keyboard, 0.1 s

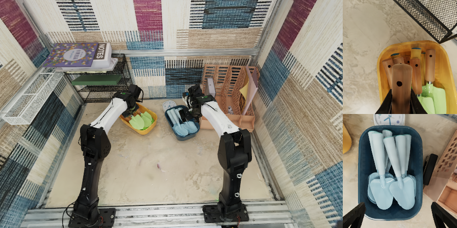R 94 723 585, -18 89 42, 92 0 40, 91. L -273 758 645, -32 85 43, 73 -7 68, 22. Camera 882, -1 77 64, 100 1 0

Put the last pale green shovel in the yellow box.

L> a1 f13 w3 j1 x22
